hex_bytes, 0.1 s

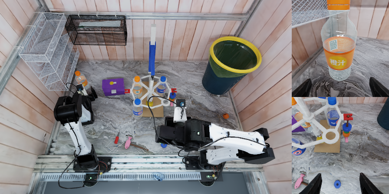R 133 662 279, -3 67 74, 100 3 2, 57. L -401 889 572, -32 17 93, 94 -1 33, 88. Camera 947, 1 86 50, 100 -1 0

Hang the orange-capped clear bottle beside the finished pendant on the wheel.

80080080080080080061E7FE7EA860810844807086
